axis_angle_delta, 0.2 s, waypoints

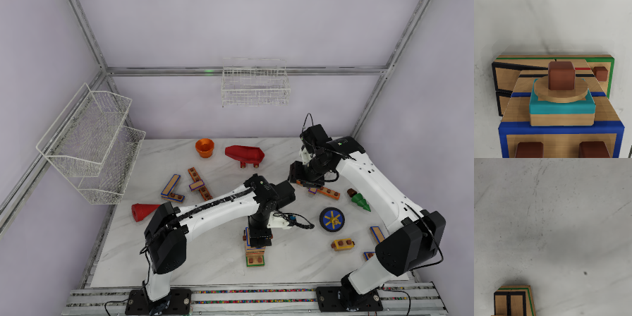R 317 -155 221, 23 23 -95, -9 -96 -26, 56. L 175 -13 144, 1 -1 -100, -100 -6 -1, 87. Camera -127 62 878, 65 -1 -76, -2 -100 0

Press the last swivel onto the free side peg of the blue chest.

right position: 0.4 1.9 0.2; rotation: -0.06 -0.10 0.99 9.6; gripper: 5.5
left position: 1.6 2.4 2.8; rotation: -0.21 -0.15 0.97 4.4; gripper: 8.7
